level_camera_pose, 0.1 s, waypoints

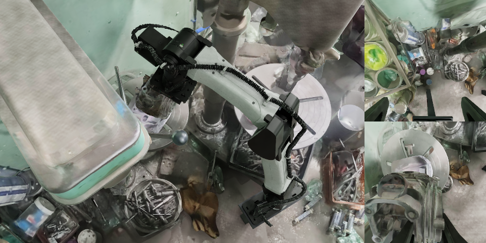R -32 740 411, -13 98 15, 87 18 -46, 33. L -433 663 82, -22 89 40, 87 -1 50, 94. Camera 947, 0 91 41, 100 0 0
R492685353487598515587518454033 L392666270478589540587499550094

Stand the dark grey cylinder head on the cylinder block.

R482689357492598519585517450000
